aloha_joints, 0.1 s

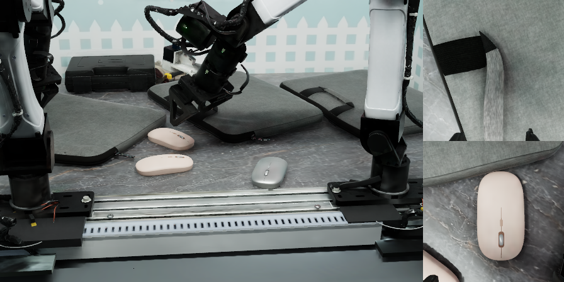R joints 60 93 58 -21 7 12, 219 31 86, 38 40 -84, 72 -70 -1, 79. L joints 1 70 45 -45 -14 -32, 255 357 93, 32 25 -91, 60 -80 -1, 45. Camera -865 74 502, 91 -7 -40, -8 -100 0
[0.025, 1.218, 0.779, -0.779, -0.246, -0.552, 0.49, 1.047, 1.627, 1.004, -0.375, 0.127, 0.211, 0.86]

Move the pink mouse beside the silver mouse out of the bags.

[0.025, 1.218, 0.779, -0.779, -0.246, -0.552, 0.49, 1.040, 1.617, 0.976, -0.354, 0.144, 0.211, 0.85]
